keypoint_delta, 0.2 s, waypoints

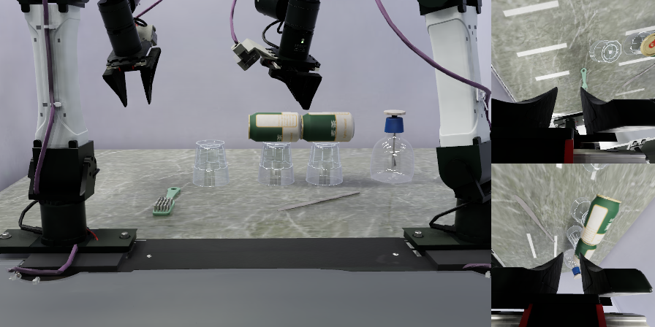R 109 110 1009, -17 95 25, -23 -29 93, 34. L -226 107 1044, 15 89 42, 98 -10 -14, 48. Camera 303, 0 23 97, 100 0 0

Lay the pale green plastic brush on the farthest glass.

R538532500489495458475511447 L540538472482510493491505484
